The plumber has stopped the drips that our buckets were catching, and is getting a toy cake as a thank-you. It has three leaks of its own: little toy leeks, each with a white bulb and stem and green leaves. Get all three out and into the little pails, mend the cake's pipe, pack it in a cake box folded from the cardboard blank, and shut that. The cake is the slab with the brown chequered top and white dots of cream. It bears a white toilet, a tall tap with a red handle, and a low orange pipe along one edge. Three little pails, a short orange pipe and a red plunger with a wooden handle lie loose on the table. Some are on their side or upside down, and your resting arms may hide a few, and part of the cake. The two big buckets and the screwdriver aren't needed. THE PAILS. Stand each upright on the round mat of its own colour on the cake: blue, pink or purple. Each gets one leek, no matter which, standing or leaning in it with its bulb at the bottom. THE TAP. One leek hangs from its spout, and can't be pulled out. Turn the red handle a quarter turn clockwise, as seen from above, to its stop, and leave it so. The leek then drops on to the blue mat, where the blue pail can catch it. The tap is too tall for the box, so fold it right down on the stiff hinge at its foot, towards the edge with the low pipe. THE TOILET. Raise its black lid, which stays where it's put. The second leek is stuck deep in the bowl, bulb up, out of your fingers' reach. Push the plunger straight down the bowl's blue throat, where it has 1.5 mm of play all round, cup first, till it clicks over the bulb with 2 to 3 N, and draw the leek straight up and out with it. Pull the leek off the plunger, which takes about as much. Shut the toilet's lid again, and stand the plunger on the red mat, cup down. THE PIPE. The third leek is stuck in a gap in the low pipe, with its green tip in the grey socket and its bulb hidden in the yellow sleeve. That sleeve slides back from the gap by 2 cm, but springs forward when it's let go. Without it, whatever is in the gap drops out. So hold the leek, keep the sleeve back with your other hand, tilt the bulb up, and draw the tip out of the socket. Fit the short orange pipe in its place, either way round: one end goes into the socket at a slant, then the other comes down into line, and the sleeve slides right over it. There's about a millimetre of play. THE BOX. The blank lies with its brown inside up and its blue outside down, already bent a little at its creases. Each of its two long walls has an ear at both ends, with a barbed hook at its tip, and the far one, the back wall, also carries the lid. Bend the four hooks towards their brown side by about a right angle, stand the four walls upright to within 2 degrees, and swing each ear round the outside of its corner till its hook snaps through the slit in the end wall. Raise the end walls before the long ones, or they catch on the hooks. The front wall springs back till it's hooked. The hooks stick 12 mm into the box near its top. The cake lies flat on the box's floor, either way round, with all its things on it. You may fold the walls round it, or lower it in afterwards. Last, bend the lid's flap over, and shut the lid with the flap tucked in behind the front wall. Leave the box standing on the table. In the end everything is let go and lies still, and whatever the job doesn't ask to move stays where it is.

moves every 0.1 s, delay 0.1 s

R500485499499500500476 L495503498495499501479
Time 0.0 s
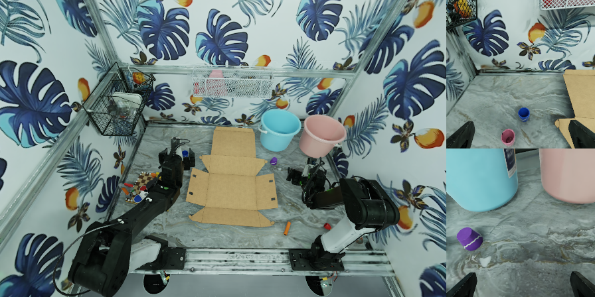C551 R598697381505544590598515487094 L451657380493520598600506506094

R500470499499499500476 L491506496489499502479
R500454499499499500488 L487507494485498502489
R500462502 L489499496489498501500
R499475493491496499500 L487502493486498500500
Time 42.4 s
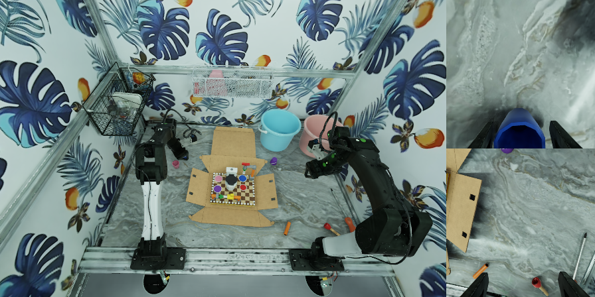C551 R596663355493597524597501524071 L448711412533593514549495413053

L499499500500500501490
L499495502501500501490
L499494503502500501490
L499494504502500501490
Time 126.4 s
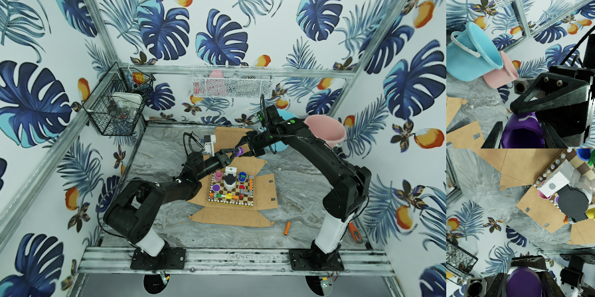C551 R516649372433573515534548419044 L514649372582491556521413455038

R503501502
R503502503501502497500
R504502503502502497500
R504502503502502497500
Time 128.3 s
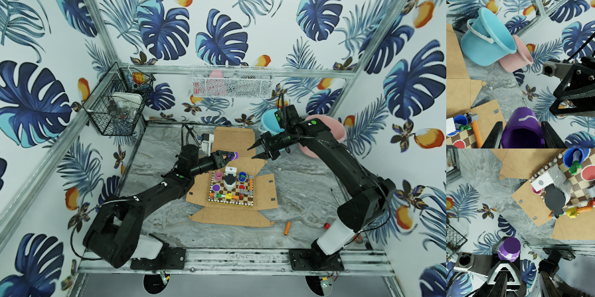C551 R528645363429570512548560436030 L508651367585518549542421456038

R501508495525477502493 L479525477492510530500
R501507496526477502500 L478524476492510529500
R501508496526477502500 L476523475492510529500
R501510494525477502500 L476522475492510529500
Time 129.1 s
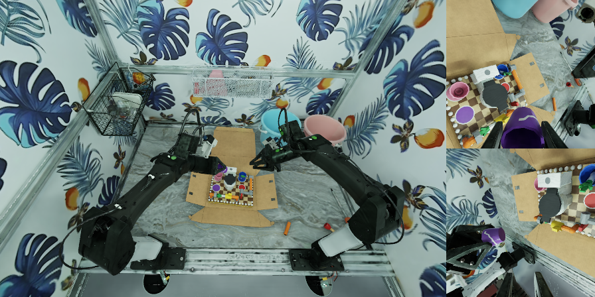C551 R530653356422562506561578484023 L498659357572562532569444454038

R502510492525477502500 L486545495497509531500
R501510492525477502500 L490545502500509531500
R501511492525477503500 L491544507502509530500
R501514492524476502500 L493544512504510529500
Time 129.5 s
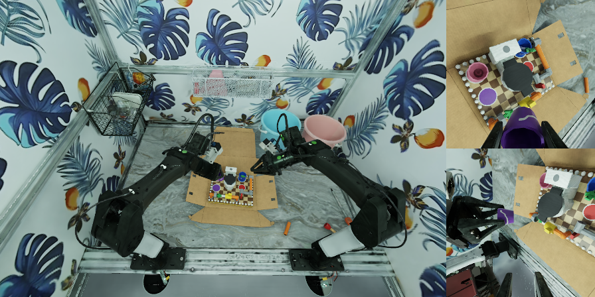C551 R531657352420559501559579516023 L496674356551583521578466447038

R501515492524476502500 L493544514505510529500
R500519493523476502500 L494543515505509529500
R499524493521476501500 L494542516505509529500
R498530495520476501500 L493527512505506521500
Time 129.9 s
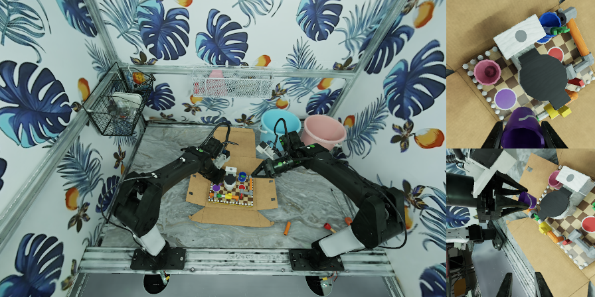C551 R531662349419558495550574545023 L497688360530594518577488437038

R496535497520475500500 L491514508503503513500
R495539496519475499500 L491502505503500507500
R495539497519475499500 L493500503502499505500
R494537496518476500500 L495500502501499504500
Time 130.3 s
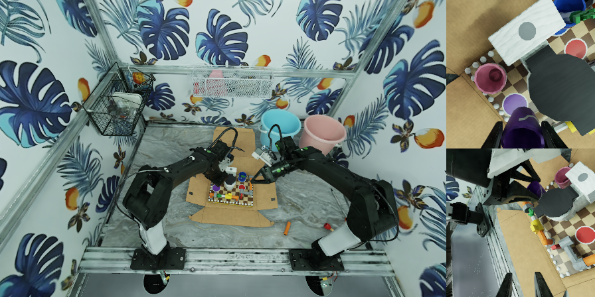C551 R531671348421560488538564567023 L496692361522596519575496434038

R494534496516478499500 L495500501500499503500
R495531496513481499500 L496500501
R497523497509486499500 L496500501
R498521497507489498500 L496500500
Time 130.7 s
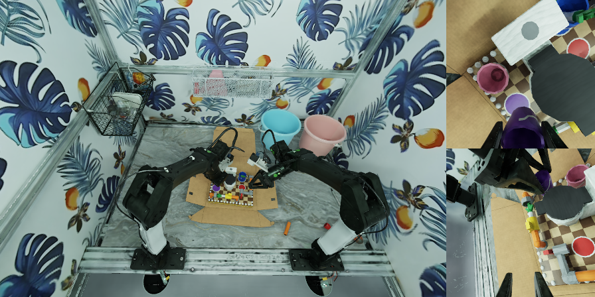C551 R530677347422560483525555580023 L495692361522596520575497434038

R498521497506490498500 L496500500
R498522496505491497500 L497500500
R499524496504491497500 L496500500
R499523496503491497500 L496500500
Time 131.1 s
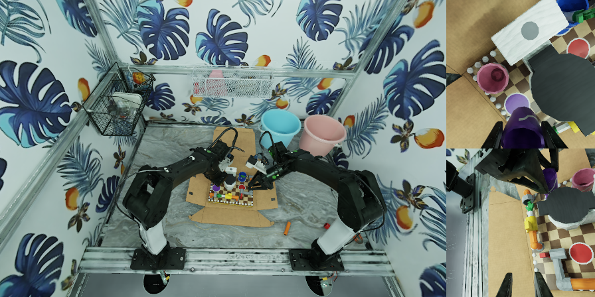C551 R529680347423561481517548586023 L495692361522596520575497434038

R499523497503492497500 L496500501
R499521496503493497500 L496500500
R500517496501494497500 L497500500
R500515497500496497500 L497500500
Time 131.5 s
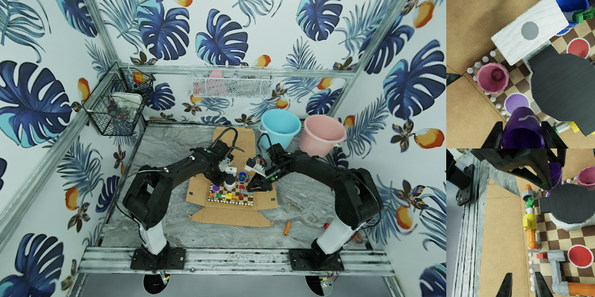C551 R529683347425563480512543589023 L495692361522596520575497434038

R500513497498497497500 L497500500
R500513497498498497500 L496499501
R500512497498498497500 L496500501
R500512497497498497500 L496500500
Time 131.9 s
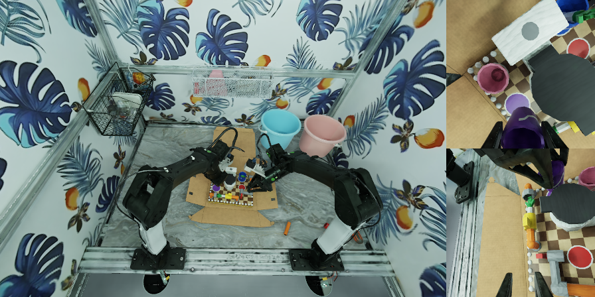C551 R529683347425563480512542590023 L495691361522596520575497434038

R500512497497498497500 L496501499
R500512497497498498500 L497501499
R500512497497498498500 L496501499
R500512497497498498500 L496501499
R500512497497498497500 L496501500
R500512497497498497500 L496501499
R500509497497499498500 L497501499
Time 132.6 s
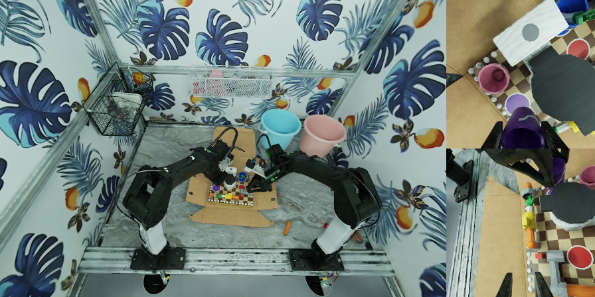C551 R529684347425563479511543590023 L495691361522596520575497434038

R500506497 L497501499
R500506497 L496501499
R500506497 L496501500
R500506497 L496501500
R500506497 L496501499
R500506497 L497501499
R501506497 L497501499
R501505498 L497501499
R501503498 L496501500
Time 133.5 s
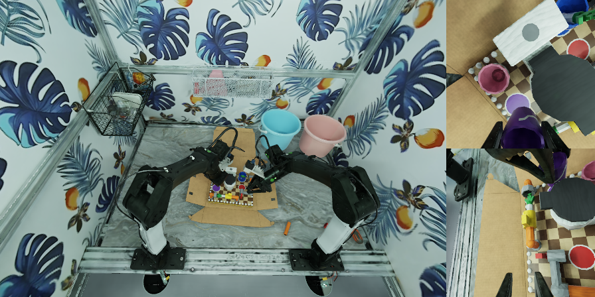C551 R528685347426563478511544589023 L495691361522596520575497434038

R501502499 L496501500
R501502499 L497501500
R501502499 L497501499
R501502499 L498501499
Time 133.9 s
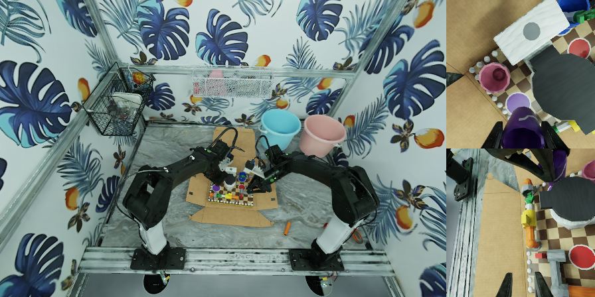C551 R528685347426563478511544589023 L495691361521596520575497434038

R501502499 L498502500
R501502499 L498501500
R501502499 L498501500
R501502499 L498510500
L497517501
L497522501
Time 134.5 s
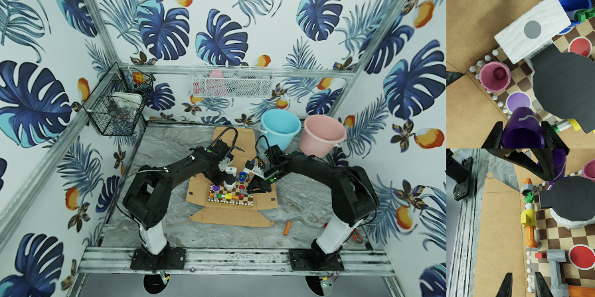C551 R529686347426564478511544589023 L495692362521596520575498434038

L496525500
L496523500
L497519501
L497517502
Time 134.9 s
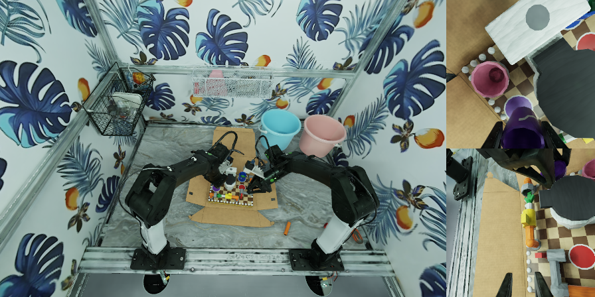C551 R529686346426564478511544589023 L495697361520596519575498434038

L497514501
L496515501
L496515500
L495516500
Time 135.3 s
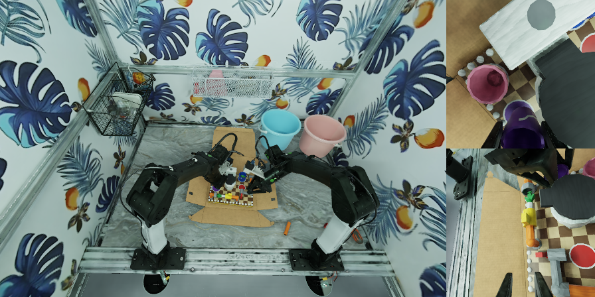C551 R529686346426564478511544589023 L495699362521596520575498434038

L495514499
L495511499
L495509500
L495509500
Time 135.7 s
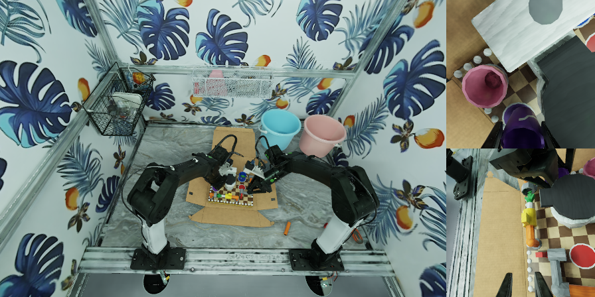C551 R529686346426564478511544589023 L495700362521596520575498434038

L495509499
L495509499
L494509499
L494509499
L495509499
L495509498
L495509499
L494509499
L495509499
L495509498
L495509499
L494509499
L494509499
L495509499
L495509498
L495509499
L495509499
L495509499
L494509499
L495509499
L495507499
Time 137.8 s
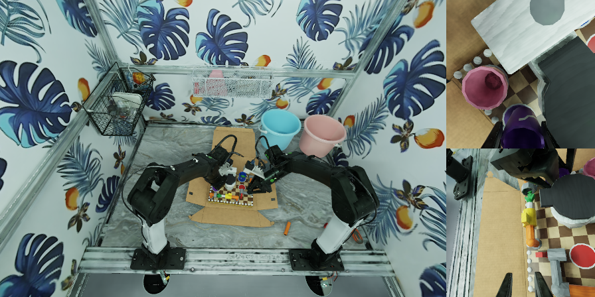C551 R529686346426564478511544589023 L495701362520596520575498434038

L496506499
L496505499
L496505499
L496505499
L496505499
L496505499
L496504499
L497503499
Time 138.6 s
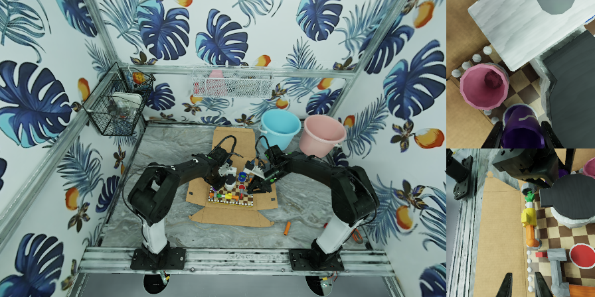C551 R529686346426564478511544589023 L495702362520596520575498434038

L498503499
L497503499
L497503499
L497503499
L497503499
L498503499
L498503499
L497503499
L498503499
L498503499
L497503499
L497503499499500501514
L498503499499500501512
L498503499499500501508
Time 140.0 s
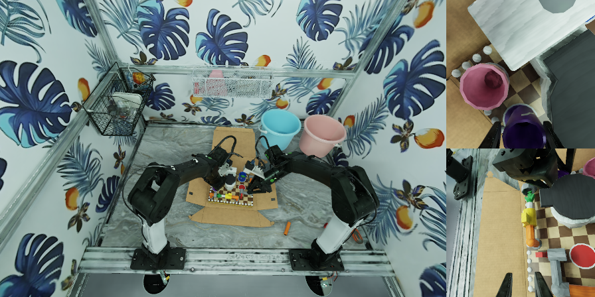C551 R529686346426564478511544589023 L494702362520596520575498434050

hold
hold
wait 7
L497485496
L494471493
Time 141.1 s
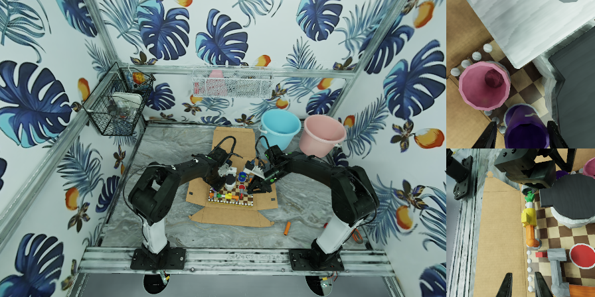C551 R529686346426564478511544589023 L494703361519596519575498434050

L493462492501500499500
R492502502 L493449492506501495495
R484503504 L492442490510501492495
R476504506 L490443487511502492490
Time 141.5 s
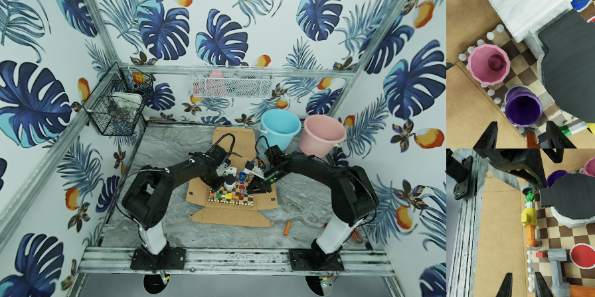C551 R528687346427564477511545589023 L491693358521595521575498434046

R480502507 L491461487508501494490
R479499512 L490467484508502494490
R478497514503502501500 L488468482509503494490
R473498515503501501500 L487460479512504492490
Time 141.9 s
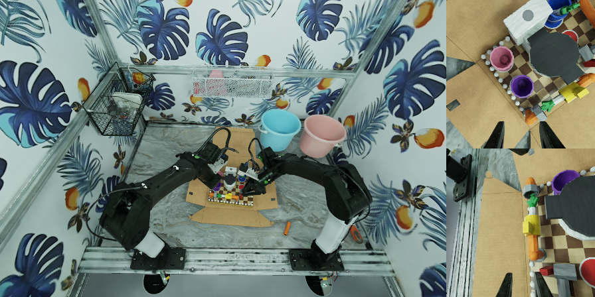C551 R523689345427564475511546588023 L489683355526592529574500433033

R478497512503501501500 L492464487511503492493
R487496511503502501500 L494466487514505491500
R494494509502502501500 L494471485517508492500
R495494509 L498480487521511493500
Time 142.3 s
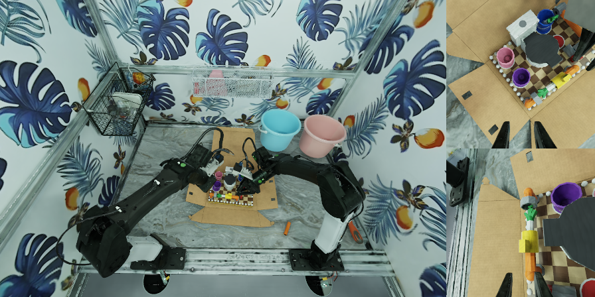C551 R518690347428564475510546588023 L484673348533586539571505430025

R496494508 L506481493525514493500
R496494507 L514492502526516495500
R496494507 L518500506527517496500
R496494507 L519501510528518496500
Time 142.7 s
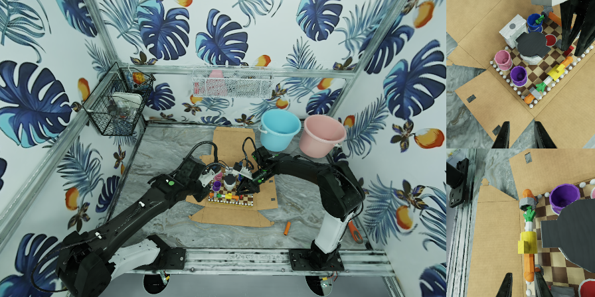C551 R517690347427564475511546588023 L484674345540578548562515423025

R496494507 L521498511530518495500
R496494506 L523492513532519494500
R497494506 L525490512532519494500
R497495505 L525490511531520495500
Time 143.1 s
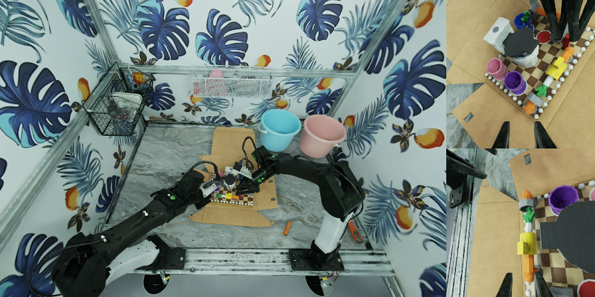C551 R517690347427564476511546588023 L486683345546570554547532418025

R497496504 L525490509530522496500
R497496504 L524493506524524500500
R497496505 L523495502519524504500
R497496504 L521489501514519502500
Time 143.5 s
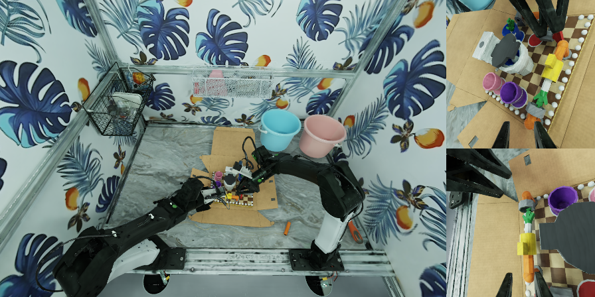C551 R517690348427564476511546588023 L490689346554562556525552418025

R497496504 L517492499509517503500
R498497504 L514495496505516504500
R498497504 L513497496503516506500
R498496504 L512492498503512503500
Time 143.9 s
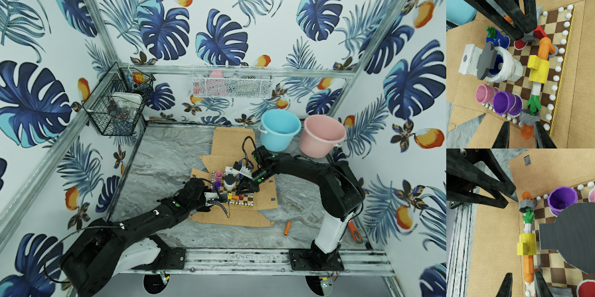C551 R517690348427564476511546588023 L492692345556566550509556417025

R498497504 L511491499503510502500
R498497504 L510493498502509502500
R498497504 L510495497500510503500
R498496504 L510495496500510503500
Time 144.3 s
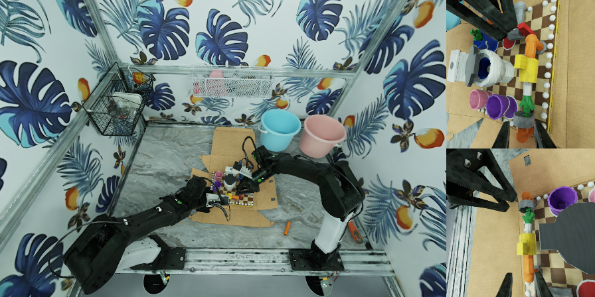C551 R517690348427564476511546588023 L493694344554570546499556417025

R498496504 L511495496500510503500
R498497504 L510494497500508501500
R498497504 L510492498501506499500
R498497503 L510489499501505497500
